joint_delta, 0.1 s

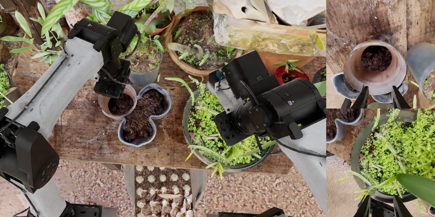R joints 28 80 86 -84 0 -3, 232 -151 221, 17 9 -98, 50 -86 1, 36. L joints -21 112 102 -80 -1 -100, 346 135 135, 1 1 -100, 98 -21 1, 36. Camera 51 -7 797, 35 2 -94, 5 -100 0

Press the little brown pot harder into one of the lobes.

R500500500500500500501 L506500507486511506501
